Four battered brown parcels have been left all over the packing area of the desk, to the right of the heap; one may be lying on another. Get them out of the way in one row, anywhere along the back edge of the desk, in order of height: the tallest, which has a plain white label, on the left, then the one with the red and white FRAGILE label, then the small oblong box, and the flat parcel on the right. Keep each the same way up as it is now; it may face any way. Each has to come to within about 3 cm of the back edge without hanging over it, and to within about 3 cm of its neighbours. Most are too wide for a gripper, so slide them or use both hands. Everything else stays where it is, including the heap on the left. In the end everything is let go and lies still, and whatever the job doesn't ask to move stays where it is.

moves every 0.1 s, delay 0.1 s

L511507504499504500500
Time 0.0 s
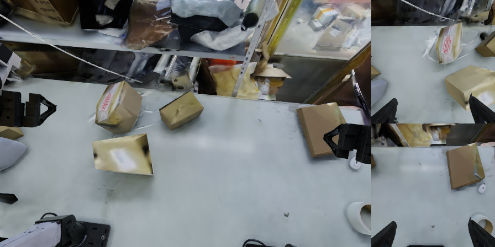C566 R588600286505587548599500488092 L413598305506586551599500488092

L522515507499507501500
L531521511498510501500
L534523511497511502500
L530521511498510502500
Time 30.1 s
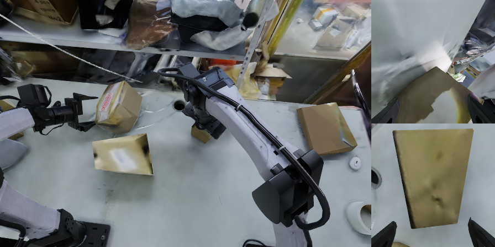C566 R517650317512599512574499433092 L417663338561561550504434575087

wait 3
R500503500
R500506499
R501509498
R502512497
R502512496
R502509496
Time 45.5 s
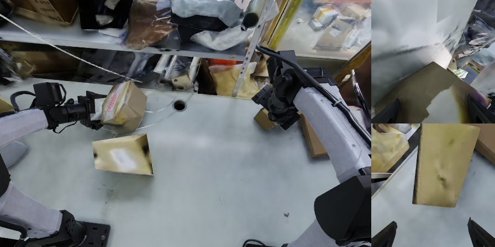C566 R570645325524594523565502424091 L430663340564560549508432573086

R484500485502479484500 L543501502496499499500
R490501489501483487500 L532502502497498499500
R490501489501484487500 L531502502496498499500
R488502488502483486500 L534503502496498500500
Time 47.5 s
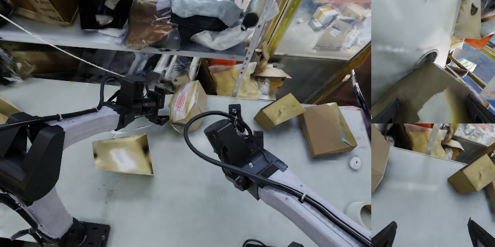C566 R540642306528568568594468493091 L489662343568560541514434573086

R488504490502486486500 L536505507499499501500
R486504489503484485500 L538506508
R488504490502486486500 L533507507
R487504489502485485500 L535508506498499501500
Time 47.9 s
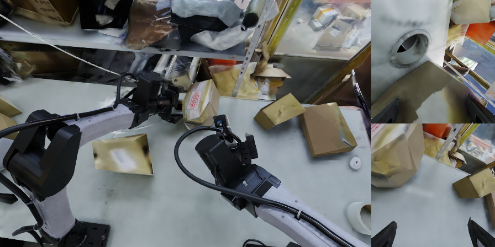C566 R534642302523562575591459507091 L501661344569560541515433572086

R483504488503483484500 L536509507
R479505485504480482500 L535510508499498502500
R479505484504479480500 L533510507499498502500
R480506484504479479500 L520510506499497502500
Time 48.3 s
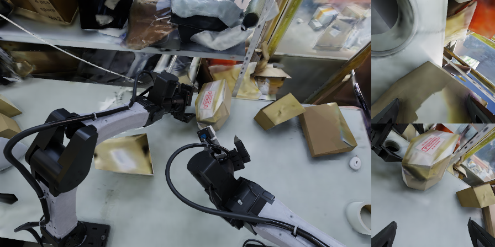C566 R526642297514555582583449521091 L512662345569560539517433573086

R480506484504479479500 L510509506499497501500
R480506484504479479500 L503509506498497501500
R479506484505478479500 L503509506499498501500
R479506484505478479500 L503509506
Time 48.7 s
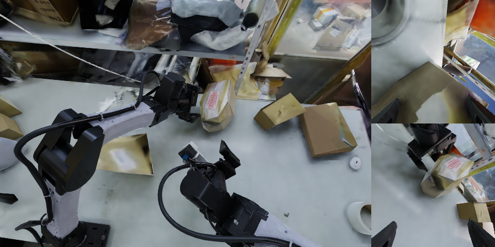C566 R518642292501548588568436534091 L516662345569561540517433573086

R479507484505478479500 L502509506
R478508484505478479500 L502509506
R477508484505478479500 L502509506
R476509484505478478500 L502509506
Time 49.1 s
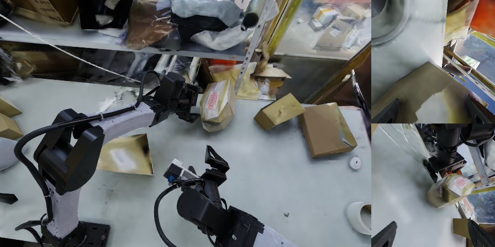C566 R509641287488542590549424543091 L516662345569560540517433573086

R475509484504477479500 L502509506
R474511483504476479496 L502508504
R473514483504475479500 L501506502
R471515482504475479500 L501504502
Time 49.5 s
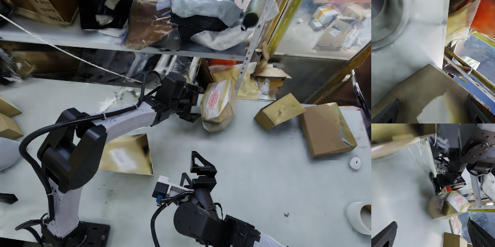C566 R501640282474539589527415545089 L516663346569561540516434573086

R471517482504475478500 L501504502
R469519482504475478500 L501504502
R469520483505475478500 L500504502
R467520483505475478500 L500504501
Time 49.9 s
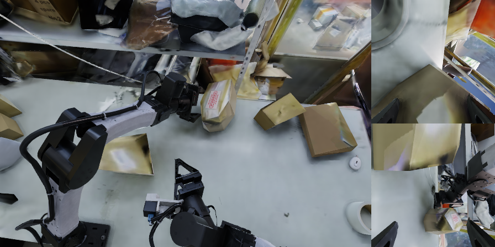C566 R493641276461539583503410544088 L516663346569561540516434573086

R465518484505475479500 L500503501
R462516485505475480500 L500503501
R459512486506475482500 L500503501
R457514486506475482500 L500503501
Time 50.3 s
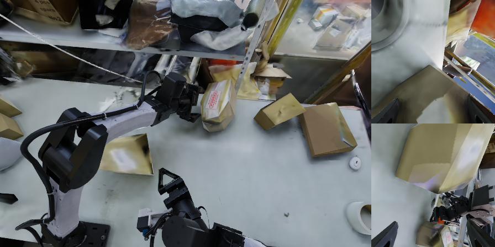C566 R484645272451544575477410537088 L516663346569561540516434573086

R456517487506475481500 L500503501
R455522490507476480500 L500502500
R454527492507477479500
R467524494505483483500
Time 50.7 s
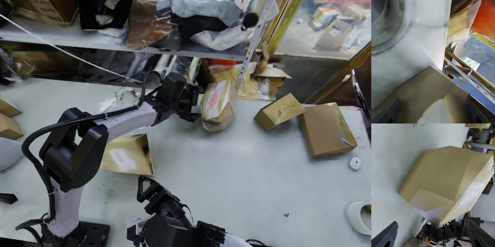C566 R472648269444548567455414524088 L516664347568561540516434573086

R469525498505485483500
R469525502505486484500
R467527504504486485500
R473528504503488485500
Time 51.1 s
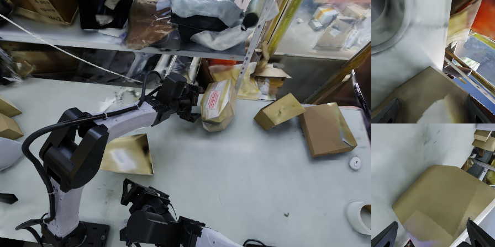C566 R463653269443553563441421513088 L516664346568561540516434573086

R478524505503490487500
R482521507502492490500
R485520507502493491500
R487520505501493492500
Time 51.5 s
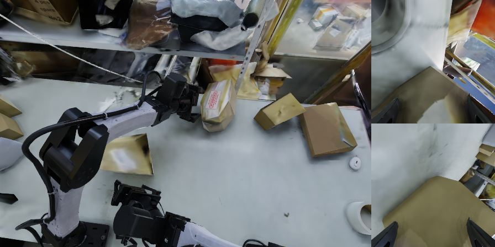C566 R456657270443557560432427505088 L516664346568561540516434573086

R489520505501494492500
R490520505500495492500
R491520506500495493500
R491519507500496493500
